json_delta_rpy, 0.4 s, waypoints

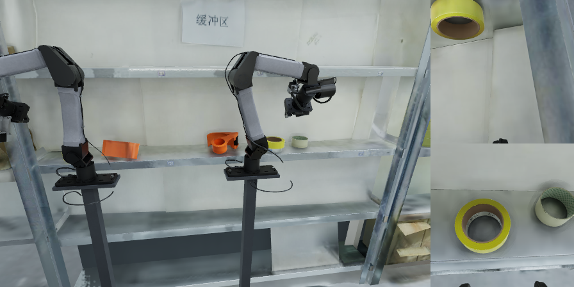R 139 -520 207, 75 -6 -65, -4 -100 5, 46. L 121 541 216, 80 -4 -60, 14 98 12, 0. Camera -841 -55 435, 94 -12 -33, -13 -99 0

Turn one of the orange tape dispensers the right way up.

{"right": {"position": {"x": 16.4, "y": 54.3, "z": -10.6}, "rotation": {"roll": 3.1, "pitch": 4.5, "yaw": -1.7}}, "left": {"position": {"x": 14.0, "y": -46.8, "z": 2.4}, "rotation": {"roll": 7.1, "pitch": 4.4, "yaw": -8.3}}}
